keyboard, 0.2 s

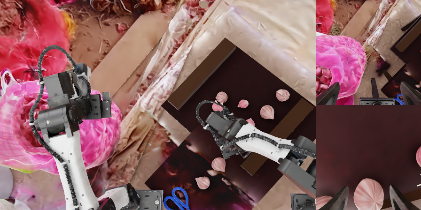R 32 1262 183, 1 100 -1, 95 0 32, 63. L -368 957 278, 1 91 42, 100 0 -2, 94. Camera 1280, -18 95 26, 98 19 0

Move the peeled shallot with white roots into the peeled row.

R> r21 w1
